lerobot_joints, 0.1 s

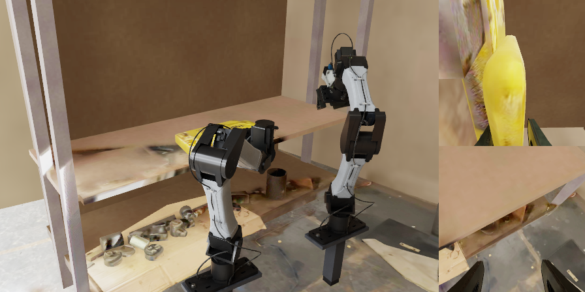R joints -35 63 93 -76 -9 -9, 217 -343 557, 65 -27 -71, -39 -92 1, 59. L joints -59 75 39 35 -61 -89, 301 4 480, 100 4 0, 0 -2 100, 31. Camera -717 660 932, 80 -48 -37, -51 -86 0
{"right_j1.pos": -35.2, "right_j2.pos": 63.0, "right_j3.pos": 92.8, "right_j4.pos": -76.0, "right_j5.pos": -8.8, "right_j6.pos": -9.3, "right_grip.pos": 64, "left_j1.pos": -59.1, "left_j2.pos": 74.9, "left_j3.pos": 39.2, "left_j4.pos": 35.4, "left_j5.pos": -61.4, "left_j6.pos": -89.3, "left_grip.pos": 34}

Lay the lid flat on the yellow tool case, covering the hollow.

{"right_j1.pos": -35.2, "right_j2.pos": 63.0, "right_j3.pos": 92.8, "right_j4.pos": -76.0, "right_j5.pos": -8.8, "right_j6.pos": -9.3, "right_grip.pos": 65, "left_j1.pos": -59.4, "left_j2.pos": 75.4, "left_j3.pos": 38.8, "left_j4.pos": 36.3, "left_j5.pos": -61.3, "left_j6.pos": -89.3, "left_grip.pos": 63}
